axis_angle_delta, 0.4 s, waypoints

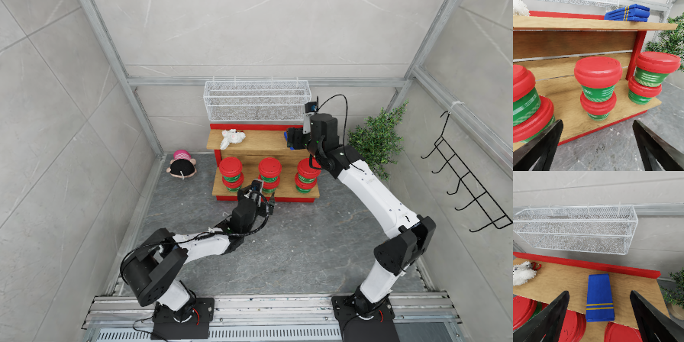R 488 -98 381, 92 18 -33, 18 -98 -5, 80. L 360 37 190, 91 -36 -18, -37 -93 -1, 94. Camera -118 64 879, 64 -1 -77, -1 -100 0

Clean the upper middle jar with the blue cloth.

right position: -0.2 0.0 -3.8; rotation: -0.55 0.82 0.15 6.9; gripper: 8.0
left position: 0.0 -0.1 0.0; rotation: 0.02 -0.25 0.97 0.2; gripper: 9.4
